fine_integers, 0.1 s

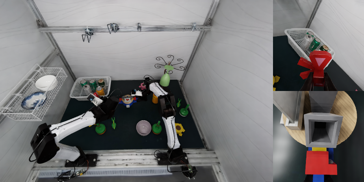R 451 -80 67, -5 60 -80, 100 7 -1, 12. L 339 195 256, 82 53 -20, 56 -68 47, 16. Camera -135 -60 882, 65 -1 -76, -2 -100 0
45057,-8042,6656,-17706,-19043,-5877,1188,33886,19468,25633,-20550,-12288,-19590,1558

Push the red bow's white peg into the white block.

45069,-8049,6651,-17690,-19068,-5889,0,33703,12855,27873,-19098,-17238,-23452,0
